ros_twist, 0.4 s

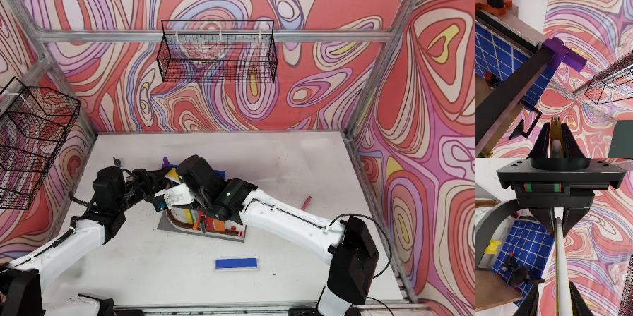R 313 75 261, 69 47 -55, 50 25 83, 27. L 365 145 217, 74 -63 -24, 49 25 83, 10. Camera -120 -59 872, 64 -1 -77, -1 -100 0

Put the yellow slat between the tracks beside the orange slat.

right_twist: {linear: {x: 0.015, y: 0.003, z: -0.011}, angular: {x: 0.31, y: 0.17, z: 0.54}}
right_gripper: {position: 0.028}
left_twist: {linear: {x: 0.000, y: 0.000, z: 0.000}, angular: {x: 0.00, y: 0.00, z: 0.00}}
left_gripper: {position: 0.000}
